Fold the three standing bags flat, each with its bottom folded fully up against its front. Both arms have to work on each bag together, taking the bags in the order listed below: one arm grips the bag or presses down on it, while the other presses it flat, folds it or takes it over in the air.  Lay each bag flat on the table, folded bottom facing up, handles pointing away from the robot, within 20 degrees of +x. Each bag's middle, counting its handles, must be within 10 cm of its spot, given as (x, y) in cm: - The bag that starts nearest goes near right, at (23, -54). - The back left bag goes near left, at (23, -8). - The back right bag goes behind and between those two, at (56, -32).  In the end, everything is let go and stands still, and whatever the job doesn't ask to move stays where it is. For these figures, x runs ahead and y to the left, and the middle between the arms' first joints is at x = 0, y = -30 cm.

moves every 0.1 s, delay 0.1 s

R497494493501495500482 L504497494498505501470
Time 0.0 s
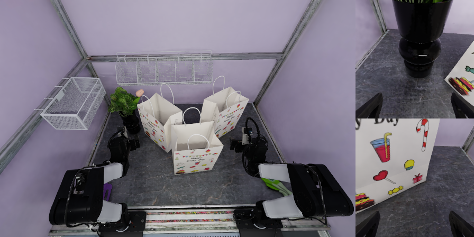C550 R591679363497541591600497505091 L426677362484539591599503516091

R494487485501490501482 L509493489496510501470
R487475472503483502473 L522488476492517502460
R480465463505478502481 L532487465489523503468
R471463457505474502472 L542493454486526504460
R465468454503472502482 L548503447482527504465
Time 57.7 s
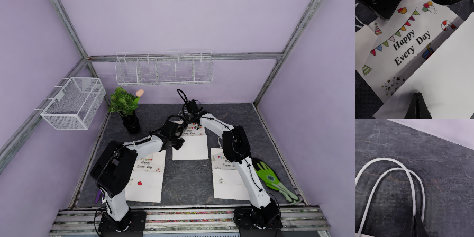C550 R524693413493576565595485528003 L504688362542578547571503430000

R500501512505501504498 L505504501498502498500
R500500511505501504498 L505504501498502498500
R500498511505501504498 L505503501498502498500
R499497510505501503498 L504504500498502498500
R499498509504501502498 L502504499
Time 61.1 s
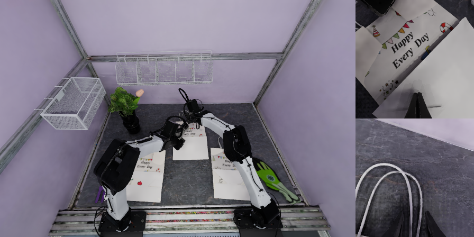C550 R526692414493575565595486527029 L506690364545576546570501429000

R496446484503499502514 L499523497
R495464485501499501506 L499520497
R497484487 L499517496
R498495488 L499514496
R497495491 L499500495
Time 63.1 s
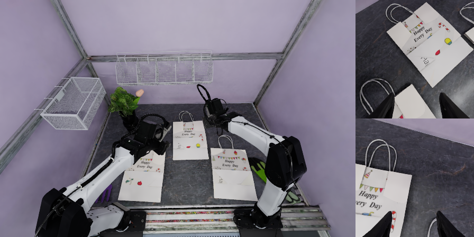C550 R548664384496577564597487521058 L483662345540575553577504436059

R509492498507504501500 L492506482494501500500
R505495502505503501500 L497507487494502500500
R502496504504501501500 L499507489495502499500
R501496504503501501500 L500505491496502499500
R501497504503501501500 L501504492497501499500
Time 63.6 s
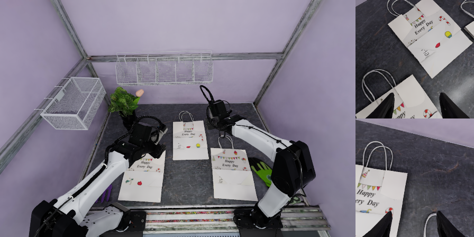C550 R551662381498574567598487518058 L479662340539576552578503437060

R501497503 L501504492497501499500
R501498502 L501504493497501499500
R501499501 L501502495
R501498501 L501501497
R501498501
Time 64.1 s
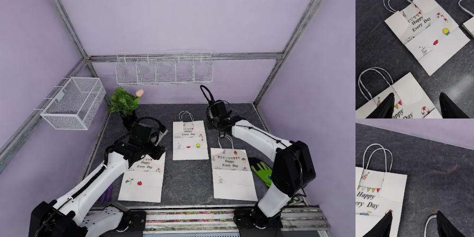C550 R551662381498573568598487517058 L479663339540577549577501436060

hold
hold
hold
hold
hold
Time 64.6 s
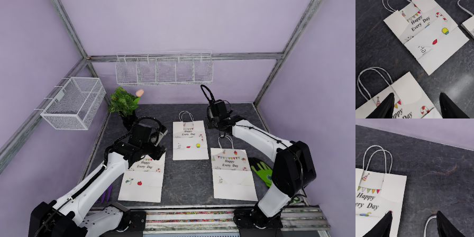C550 R551661382498572569598487516058 L479663338540578549577500436060

hold
hold
hold
hold
hold
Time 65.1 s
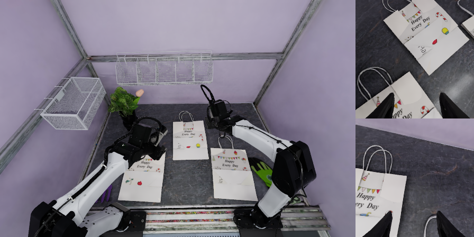C550 R551661382498572569598487516058 L479663338540578549577500436060

hold
hold
hold
hold
hold
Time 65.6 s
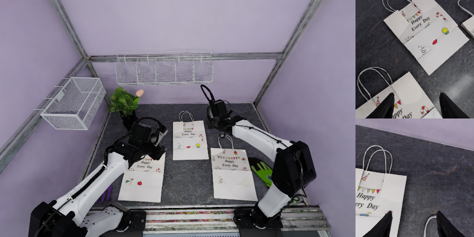C550 R551661382498572569598487516058 L479663338540578549577500436060

done
